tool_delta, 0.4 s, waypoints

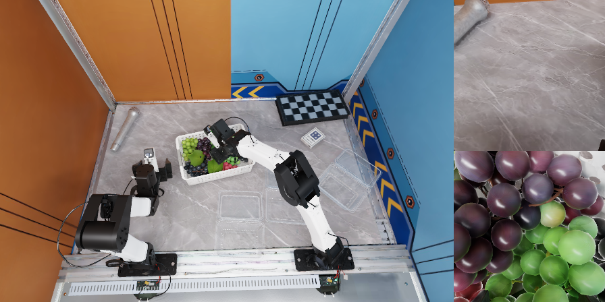R -42 930 532, -29 89 34, 72 -3 69, 62. L -306 903 476, -15 42 89, 99 10 12, 98. Camera 976, -1 86 50, 100 1 0

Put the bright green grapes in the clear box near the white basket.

R496502503499499501484
